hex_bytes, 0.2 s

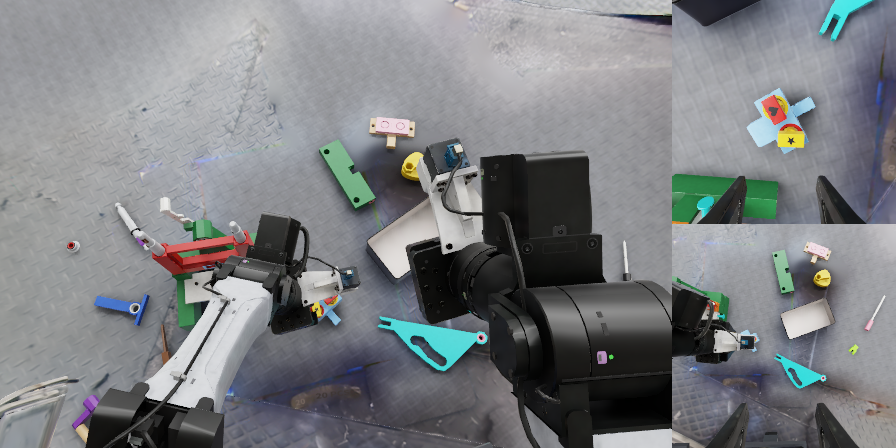R 109 460 142, -13 88 46, 96 0 28, 50. L -55 774 156, 24 97 9, 24 3 -97, 53. Camera 875, 0 93 36, 100 0 0

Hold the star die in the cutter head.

80580080080080080079880C7F58068098118146EC
